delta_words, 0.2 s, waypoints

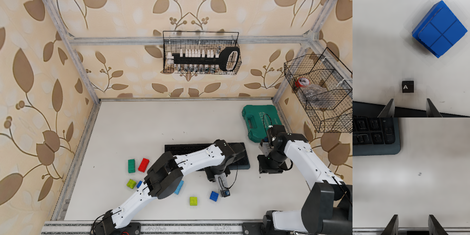R 379 801 341, 0 100 -1, 100 0 -1, 35. L 165 868 342, -1 100 0, -97 -1 -25, 36. Camera 905, -1 78 63, 100 1 0

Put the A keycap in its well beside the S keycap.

R right 0 tipaway 0 open 1 L right 4 down 13 near 1 tipaway 0 close 1
